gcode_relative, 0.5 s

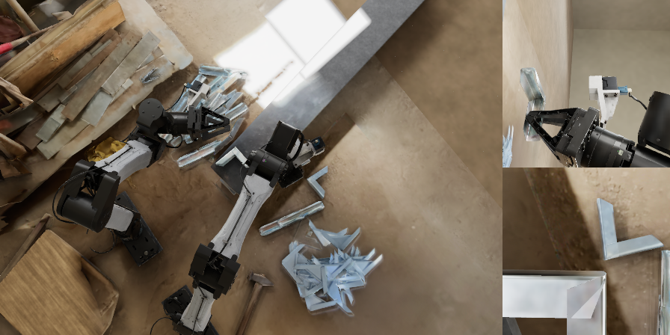R 472 25 175, 42 -11 -90, -15 -99 6, 15. L 376 206 252, 80 -60 -1, 2 1 100, 49. Camera 242 -98 1319, 11 16 -98, 82 -58 0

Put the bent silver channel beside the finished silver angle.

T1 G91 G1 X16.8 Y-57.4 Z-40.8 A0.4 B0.1 C0.6 S10.0
T2 G91 G1 X0.0 Y0.0 Z0.0 A0.0 B0.0 C0.0 S50.0
